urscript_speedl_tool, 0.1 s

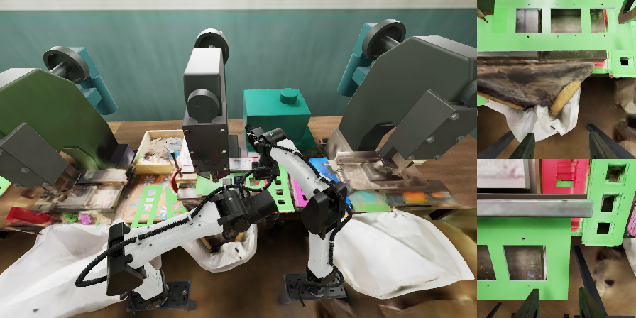R 104 639 444, -1 100 8, 100 0 6, 35. L 7 606 297, 0 83 56, 100 -3 4, 47. Camera 873, 0 75 66, 100 0 0

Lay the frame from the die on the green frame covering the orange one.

speedl(in_tool([-0.031, 0.132, -0.039, 0.04, 0.13, 0.01]), a=5) # right
rq_move(156) # right
speedl(in_tool([0.023, 0.155, 0.035, -0.02, 0.09, 0.01]), a=5) # left
rq_move(125) # left
